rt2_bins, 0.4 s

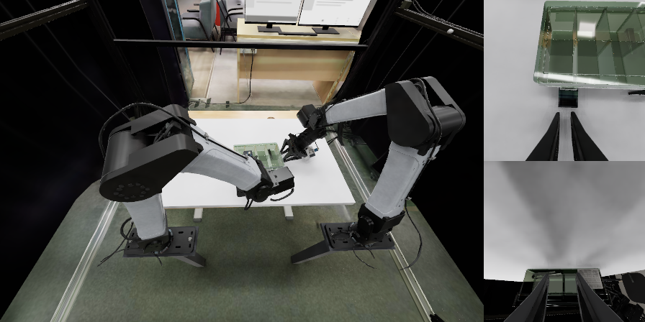R 325 -126 26, -4 54 -84, -100 -7 0, 40. L 198 38 32, 61 10 -79, 13 -99 -2, 17. Camera -109 81 571, 60 -4 -80, -3 -100 2

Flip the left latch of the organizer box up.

0 128 128 128 128 128 128 177 121 129 117 136 123 119 232
